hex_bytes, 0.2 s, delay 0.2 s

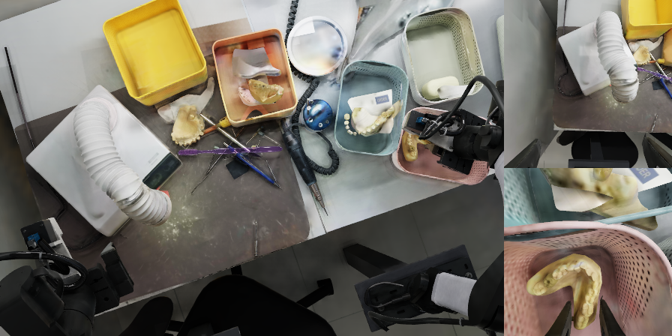R 332 1118 112, -35 93 15, 34 -3 94, 24. L -242 857 -89, -15 88 45, 93 -2 36, 92. Camera 1163, 0 100 5, 100 0 0

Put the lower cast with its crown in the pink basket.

7DE7E58498527F0821CE0800800800800800800000
